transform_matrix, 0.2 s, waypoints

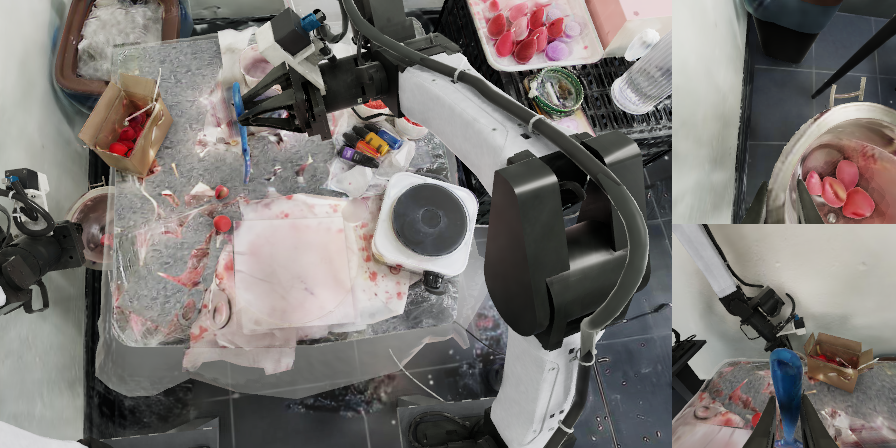R 411 50 183, -15 98 -15, 98 13 -12, 16. L 356 356 -50, 57 -4 -82, 5 -100 9, 18. Camera 118 1 682, 28 -8 -96, -10 -99 5
right matrix: 0.095 0.985 -0.145 0.411 0.165 0.128 0.978 0.050 0.982 -0.117 -0.150 0.183; gripper: 0.016
left matrix: 0.817 0.051 0.575 0.356 0.091 -0.995 -0.041 0.356 0.570 0.086 -0.817 -0.050; gripper: 0.018

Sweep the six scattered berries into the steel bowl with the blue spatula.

right matrix: 0.176 0.972 -0.157 0.405 0.173 0.126 0.977 0.054 0.969 -0.199 -0.146 0.171; gripper: 0.000
left matrix: 0.814 0.043 0.579 0.364 0.095 -0.994 -0.060 0.355 0.573 0.103 -0.813 -0.052; gripper: 0.001
